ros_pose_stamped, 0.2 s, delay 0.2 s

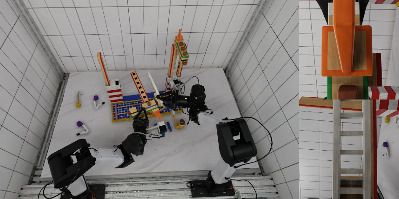R 377 -66 220, 19 98 -4, 8 -5 -100, 31. L 310 10 210, 98 -17 7, 6 -3 -100, 31. Camera -99 -2 933, 55 -2 -83, -4 -100 0
right_pose: {position: {x: 0.3772, y: -0.0661, z: 0.2203}, orientation: {x: -0.718, y: 0.039, z: -0.099, w: 0.687}}
right_gripper: {position: 0.0310}
left_pose: {position: {x: 0.3103, y: 0.0105, z: 0.2103}, orientation: {x: -0.444, y: 0.519, z: -0.563, w: 0.465}}
left_gripper: {position: 0.0311}

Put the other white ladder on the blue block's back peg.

right_pose: {position: {x: 0.3763, y: -0.0637, z: 0.2141}, orientation: {x: -0.719, y: 0.042, z: -0.089, w: 0.688}}
right_gripper: {position: 0.0000}
left_pose: {position: {x: 0.3097, y: 0.0096, z: 0.2083}, orientation: {x: -0.442, y: 0.523, z: -0.560, w: 0.467}}
left_gripper: {position: 0.0000}
